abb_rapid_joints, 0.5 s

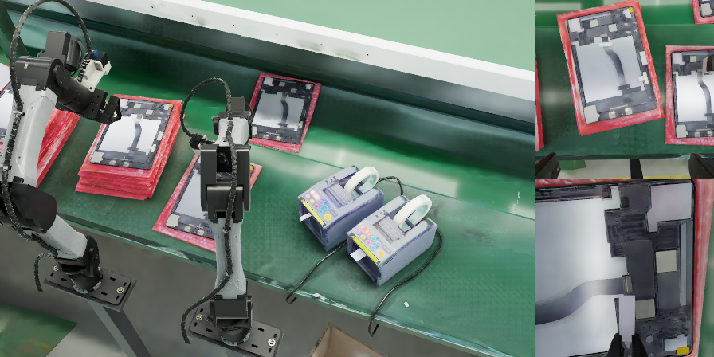R joints 19 117 87 -50 -12 -67, 388 -20 51, 9 24 -97, 100 -6 8, 8. L joints 12 78 99 -84 5 12, 281 232 308, 46 0 -89, -2 -100 -1, 93. Camera -379 -421 1203, 55 21 -81, 33 -94 -1
T_ROB_R: MoveAbsJ [19.2,116.8,86.9,-50.3,-11.7,-67.2], vmax, fine, tool0;
T_ROB_R: g_MoveTo 8.3;
T_ROB_L: MoveAbsJ [11.7,78.5,99.2,-83.9,5.4,11.7], vmax, fine, tool0;
T_ROB_L: g_MoveTo 93.2;

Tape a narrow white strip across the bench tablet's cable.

T_ROB_R: MoveAbsJ [20.0,117.4,85.8,-52.5,-13.4,-67.5], vmax, fine, tool0;
T_ROB_R: g_MoveTo 5.1;
